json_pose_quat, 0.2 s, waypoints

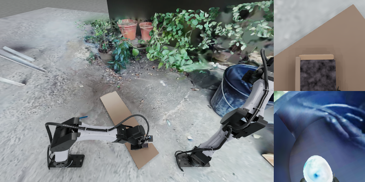R 380 -754 384, 61 -56 -56, -67 -74 1, 27. L 91 -75 48, 0 -51 -86, -100 0 -1, 38. Camera -125 -29 823, 67 -1 -74, 0 -100 2
{"right": {"position": [0.380, -0.754, 0.384], "rotation": [0.172, 0.824, -0.317, 0.437], "gripper": 0.027}, "left": {"position": [0.091, -0.075, 0.048], "rotation": [0.187, 0.680, -0.683, 0.190], "gripper": 0.038}}

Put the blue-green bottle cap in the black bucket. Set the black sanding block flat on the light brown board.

{"right": {"position": [0.379, -0.767, 0.384], "rotation": [0.179, 0.817, -0.326, 0.441], "gripper": 0.016}, "left": {"position": [0.095, -0.073, 0.042], "rotation": [0.188, 0.683, -0.681, 0.186], "gripper": 0.028}}
